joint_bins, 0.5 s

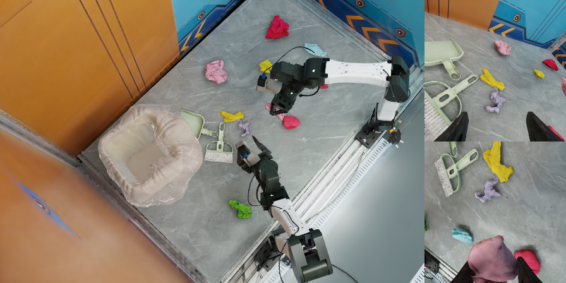R joints 31 106 90 -54 -19 21, 330 -35 132, 10 44 -89, 27 -88 -40, 46. L joints -31 71 20 32 -5 -28, 317 132 123, 85 -40 -35, -25 -88 41, 65. Camera 190 471 1410, 17 -20 -97, -74 -67 1

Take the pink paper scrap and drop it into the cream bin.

126 102 101 160 133 206 115 106 142 133 158 131 104 163
